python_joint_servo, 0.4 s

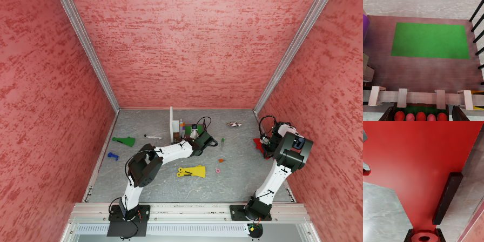R joints -30 125 93 -69 6 -32, 307 -503 24, -22 -1 -98, 4 -100 0, 26. L joints -54 116 86 -29 -37 -46, 369 -24 111, 73 3 -68, 4 -100 0, 58. Camera -126 56 892, 64 -1 -77, 0 -100 1
right.servo_j([-0.518, 2.177, 1.617, -1.199, 0.112, -0.554])
right.gripper.move(0.026)
left.servo_j([-0.935, 2.023, 1.499, -0.508, -0.648, -0.795])
left.gripper.move(0.058)

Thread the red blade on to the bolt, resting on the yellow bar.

right.servo_j([-0.340, 2.038, 1.596, -1.143, 0.239, -0.326])
right.gripper.move(0.000)
left.servo_j([-0.967, 1.981, 1.511, -0.595, -0.680, -0.861])
